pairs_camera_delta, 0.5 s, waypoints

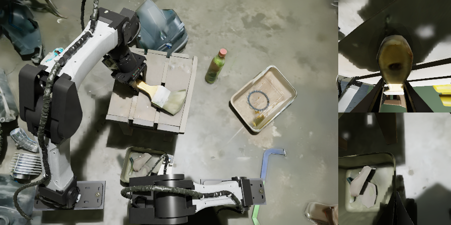R -26 249 931, 1 -19 98, 96 26 4, 3. L -99 -93 742, 26 52 82, 55 -78 31, 39. Camera 1020, 7 -33 -94

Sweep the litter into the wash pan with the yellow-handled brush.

R: position x=+7 y=+2 z=+2 rotation rx=-0.6 ry=+1.6 rz=-0.7 grip=+39 | L: position x=-1 y=+2 z=-1 rotation rx=-0.1 ry=-0.1 rz=+0.0 grip=+26
